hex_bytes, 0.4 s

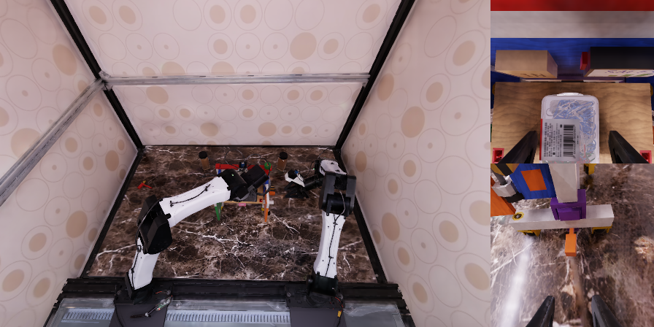R 190 851 535, -82 57 -3, 3 11 99, 36. L -20 736 460, 1 86 51, 100 1 -4, 71. Camera 885, -1 77 64, 100 1 0

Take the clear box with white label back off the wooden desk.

800800800800800800A278037FF8058008008003CD
